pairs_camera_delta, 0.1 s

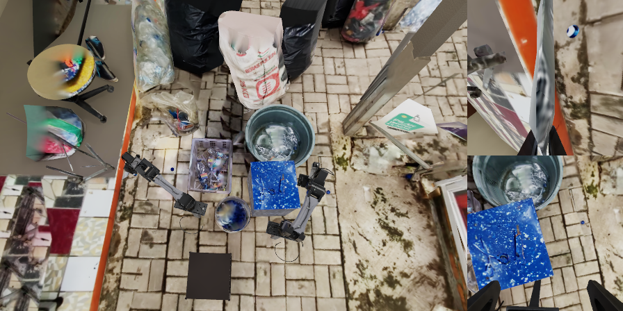R 425 137 1493, 12 -12 99, 97 22 -9, 92. L -780 117 1987, -55 34 76, 80 46 37, 12. Camera 1748, 0 -36 -93

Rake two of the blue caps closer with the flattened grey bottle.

R: position x=+0 y=+0 z=+0 | L: position x=+2 y=-2 z=+8 rotation rx=+0.8 ry=+2.1 rz=-0.4 grip=-12
